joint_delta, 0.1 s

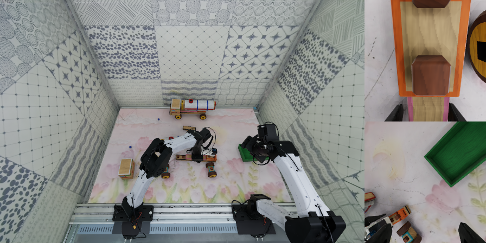R joints 0 62 62 -62 0 42, 258 -299 197, 46 2 -89, -58 -75 -31, 76. L joints -47 129 100 -54 5 45, 299 -51 21, 0 -19 -98, -100 6 -1, 50. Camera -112 59 894, 63 -1 -78, -1 -100 0

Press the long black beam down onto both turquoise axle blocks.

R500500500500500500501 L498501494501498498499
